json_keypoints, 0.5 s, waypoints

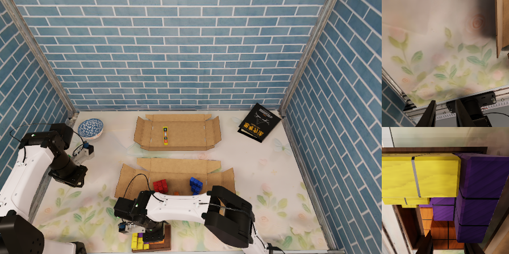R 103 53 39, -1 -3 -100, 100 6 -1, 35. L 232 326 169, 0 1 -100, -34 -94 -1, 25. Camera -119 -62 895, 64 -1 -77, -1 -100 0
{"right": {"points": [104.2, 56.7, 159.4, 76.0, 51.1, 39.7, 130.6, 54.3, 39.2]}, "left": {"points": [232.0, 325.0, 289.2, 224.1, 304.5, 169.1, 239.4, 347.1, 169.3]}}

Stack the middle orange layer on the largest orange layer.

{"right": {"points": [110.0, 65.8, 160.7, 85.1, 62.8, 40.9, 133.6, 65.5, 40.6]}, "left": {"points": [232.2, 325.1, 289.2, 224.3, 304.8, 169.1, 239.5, 347.1, 169.3]}}
